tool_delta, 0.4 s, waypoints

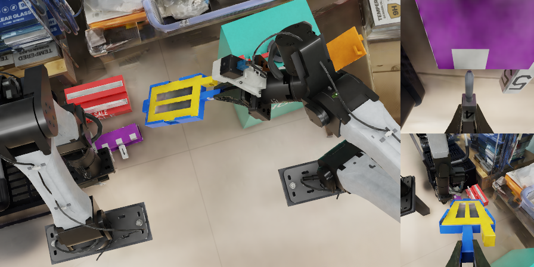R 37 815 216, -85 52 4, 10 8 99, 14. L -242 1120 79, 9 96 -27, 94 1 35, 14. Camera 1157, 0 99 17, 100 0 0

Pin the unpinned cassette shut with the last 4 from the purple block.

R503500500500501500486 L499500490500500500486
